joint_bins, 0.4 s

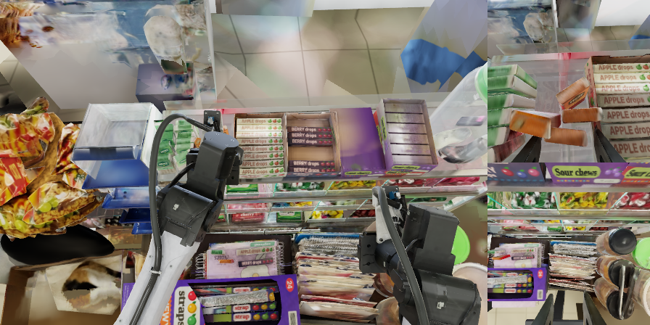R joints -14 77 99 -83 -6 -12, 276 -257 460, 50 0 -87, 0 -100 0, 27. L joints -26 107 118 -55 -16 -15, 469 40 467, 76 -5 -65, -5 -100 1, 49. Camera 140 -11 1132, 41 -1 -91, -3 -100 -1

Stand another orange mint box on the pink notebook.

128 128 128 128 128 128 74 128 128 127 128 128 128 134
